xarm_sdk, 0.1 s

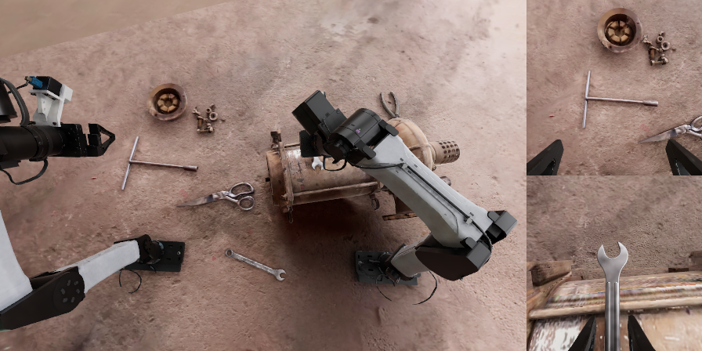R 326 -113 209, 38 5 -93, 12 -99 0, 31. L 277 427 313, 48 0 -88, 0 -100 0, 95. Camera 82 3 774, 25 3 -97, 5 -100 -2
right.set_servo_cartesian([326.0, -112.5, 208.6, -180.0, -22.3, 6.8])
right.set_gripper_position(278)
left.set_servo_cartesian([276.8, 427.1, 312.8, -179.8, -28.6, 0.0])
left.set_gripper_position(850)

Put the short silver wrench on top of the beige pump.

right.set_servo_cartesian([326.0, -112.5, 208.6, -180.0, -22.2, 6.8])
right.set_gripper_position(0)
left.set_servo_cartesian([276.7, 427.0, 312.8, -179.8, -28.6, 0.0])
